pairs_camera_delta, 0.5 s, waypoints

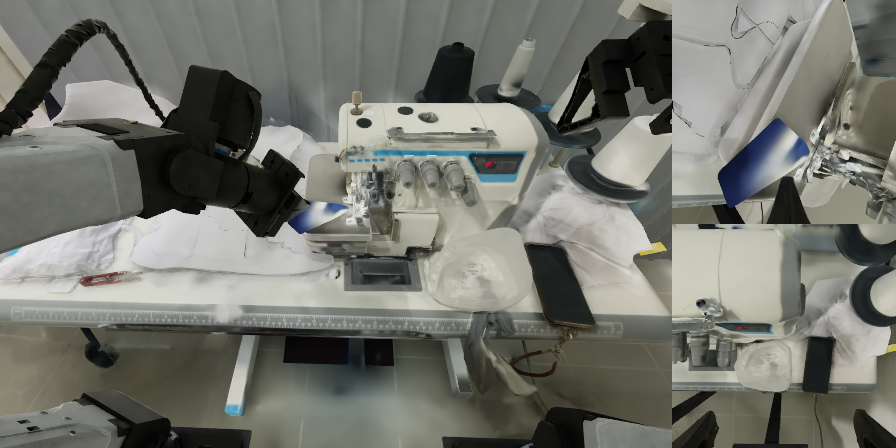R 284 -102 299, 2 23 97, 100 1 -2, 93. L -50 -31 456, 48 10 87, 57 -79 -23, 0. Camera 468, -2 -66 -75

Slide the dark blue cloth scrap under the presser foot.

L: position x=+2 y=-2 z=+6 rotation rx=-0.2 ry=+0.2 rz=+0.1
